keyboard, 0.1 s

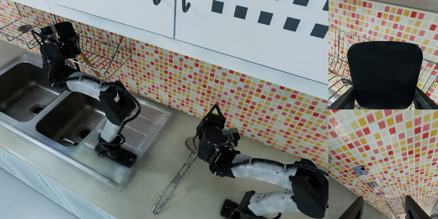R 180 697 617, 23 -4 97, -29 95 11, 59. L -398 571 911, 15 -12 98, 95 -26 -18, 80. Camera 994, 0 74 67, 100 0 0

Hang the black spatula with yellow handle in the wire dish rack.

L> d4 f4 w4 k1 e2 j2 x41
